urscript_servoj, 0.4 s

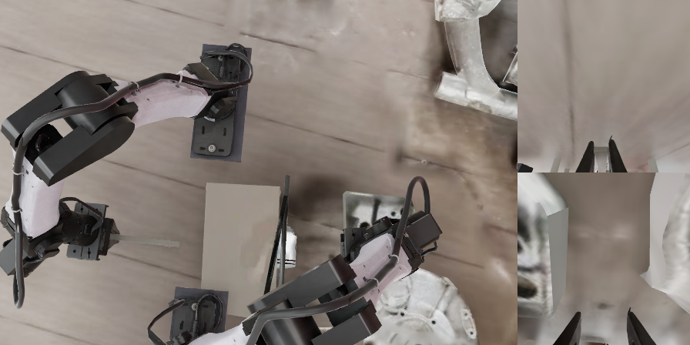R joints 34 126 71 -42 -2 27, 276 -30 39, -12 -1 -99, 13 -99 0, 38. L joints -132 126 70 -45 -14 47, -183 -31 40, 31 -3 -95, 1 100 -2, 11. Camera 105 -73 1089, -2 18 -98, 100 9 0
servoj([0.5995, 2.1905, 1.2456, -0.7343, -0.0431, 0.4699]) # right
rq_move(150) # right
servoj([-2.3123, 2.2001, 1.2187, -0.7923, -0.2364, 0.8166]) # left
rq_move(224) # left

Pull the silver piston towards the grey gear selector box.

rq_move(153) # right
servoj([-2.3429, 2.2846, 1.2670, -0.7964, -0.2110, 0.7668]) # left
rq_move(244) # left
